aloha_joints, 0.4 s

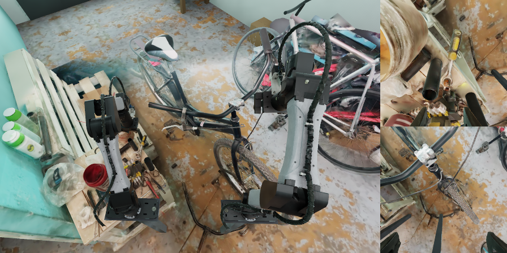R joints -12 78 99 -83 -6 -10, 283 -271 564, 47 0 -89, 0 -100 0, 93. L joints 13 137 89 -41 -1 12, 411 328 176, 1 1 -100, 3 -100 -1, 40. Camera -139 -25 1111, 53 3 -85, 2 -100 -3
[0.234, 2.383, 1.546, -0.724, -0.011, 0.205, 0.43, -0.209, 1.370, 1.725, -1.452, -0.100, -0.180, 1.00]

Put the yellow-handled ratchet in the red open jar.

[0.167, 2.583, 1.730, -0.726, -0.030, 0.261, 0.43, -0.209, 1.370, 1.725, -1.452, -0.100, -0.180, 1.00]
